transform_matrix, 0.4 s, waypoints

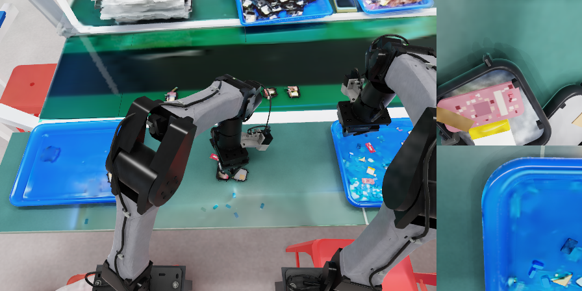R 350 -297 90, 2 -3 -100, 4 -100 3, 22. L 292 12 19, -23 4 -97, -92 -34 20, 57. Camera -3 0 702, 46 5 -89, 2 -100 -5
right matrix: 0.999 0.045 0.017 0.350 0.045 -0.999 -0.027 -0.297 0.016 0.028 -0.999 0.090; gripper: 0.022
left matrix: 0.326 -0.918 -0.227 0.292 -0.938 -0.344 0.041 0.012 -0.115 0.200 -0.973 0.019; gripper: 0.057

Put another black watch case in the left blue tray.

right matrix: 0.997 0.064 0.050 0.351 0.065 -0.998 -0.010 -0.290 0.050 0.013 -0.999 0.111
left matrix: 0.331 -0.923 -0.195 0.295 -0.940 -0.340 0.013 0.009 -0.078 0.179 -0.981 0.022; gripper: 0.052
